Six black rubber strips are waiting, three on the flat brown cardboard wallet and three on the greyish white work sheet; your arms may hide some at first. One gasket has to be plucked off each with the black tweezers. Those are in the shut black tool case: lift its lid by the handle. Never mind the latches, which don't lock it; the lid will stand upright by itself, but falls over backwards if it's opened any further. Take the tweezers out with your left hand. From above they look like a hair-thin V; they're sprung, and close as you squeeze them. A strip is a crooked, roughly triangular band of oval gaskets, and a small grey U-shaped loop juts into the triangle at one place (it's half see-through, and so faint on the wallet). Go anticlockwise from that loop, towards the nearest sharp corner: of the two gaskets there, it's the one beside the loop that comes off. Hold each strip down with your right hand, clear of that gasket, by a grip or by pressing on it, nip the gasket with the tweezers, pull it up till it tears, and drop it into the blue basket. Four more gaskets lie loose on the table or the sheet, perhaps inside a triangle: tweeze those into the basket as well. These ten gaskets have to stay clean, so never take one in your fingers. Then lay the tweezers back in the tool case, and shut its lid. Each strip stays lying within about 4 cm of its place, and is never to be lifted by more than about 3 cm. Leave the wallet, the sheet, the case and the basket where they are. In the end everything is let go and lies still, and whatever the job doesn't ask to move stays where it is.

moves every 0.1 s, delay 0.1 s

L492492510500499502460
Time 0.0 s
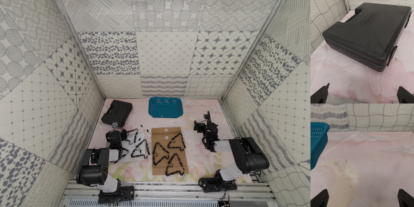C549 R584705383504539592600499496094 L425709367469545584595511530093

L484485520500499505460
L468475539496500508460
L456470552492501511476
L455475557484510508486
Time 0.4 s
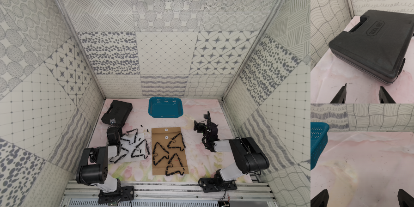C549 R584705383504539592600499496094 L416701377463542583593516534033

L462484553477518504500
L479499545473526496500
L495511538471531489500
L505527536470534483500
